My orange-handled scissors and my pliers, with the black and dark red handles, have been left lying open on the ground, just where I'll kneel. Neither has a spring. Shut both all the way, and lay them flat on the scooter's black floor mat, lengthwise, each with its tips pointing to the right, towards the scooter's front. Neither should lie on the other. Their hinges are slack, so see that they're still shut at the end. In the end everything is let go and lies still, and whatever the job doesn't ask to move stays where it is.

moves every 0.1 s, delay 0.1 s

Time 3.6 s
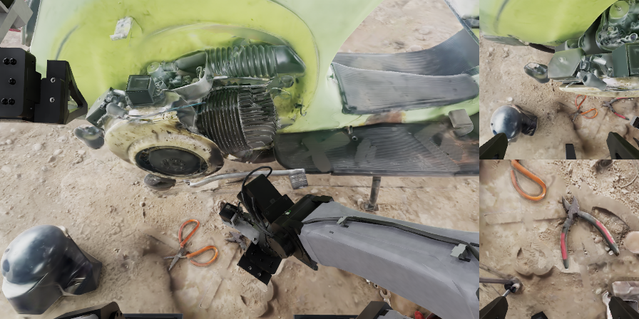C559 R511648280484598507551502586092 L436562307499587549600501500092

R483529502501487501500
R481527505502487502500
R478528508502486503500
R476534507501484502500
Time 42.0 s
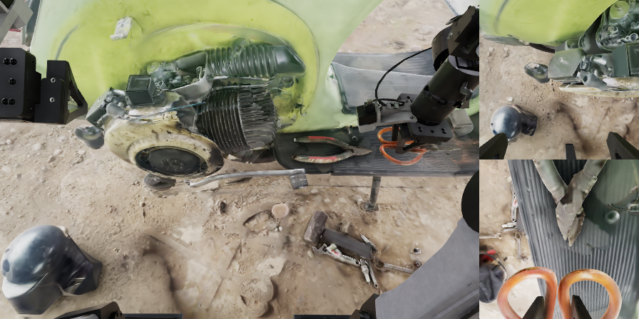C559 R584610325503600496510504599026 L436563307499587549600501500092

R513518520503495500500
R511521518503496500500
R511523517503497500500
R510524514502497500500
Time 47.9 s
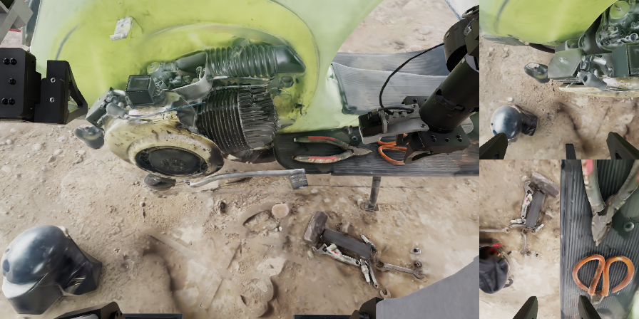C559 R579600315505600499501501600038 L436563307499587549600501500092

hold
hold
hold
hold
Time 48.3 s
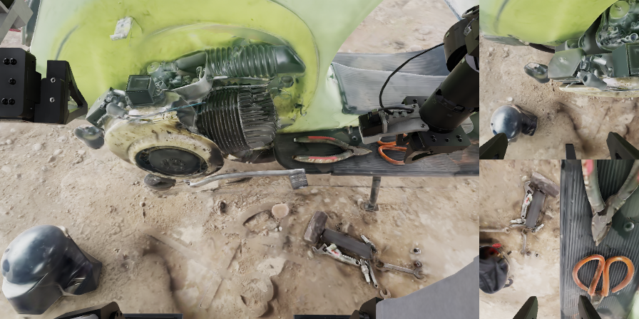C559 R579600315505600499501501600038 L436563307499587549600501500092

done
